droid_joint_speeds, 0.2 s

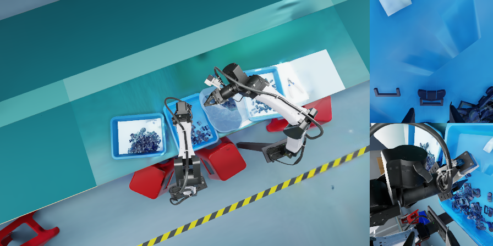R joints 29 128 123 -52 -50 41, 399 62 228, -8 85 -53, 3 -53 -85, 30. L joints -16 118 82 -53 1 25, 367 206 27, 1 0 -100, -65 -76 -1, 33. Camera 278 230 971, 10 -4 -99, -36 -93 0

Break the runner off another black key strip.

[0.00, 0.00, 0.00, 0.00, 0.00, 0.00, 0.67, 0.00, 0.03, 0.00, 0.00, 0.00, 0.00, 0.64]
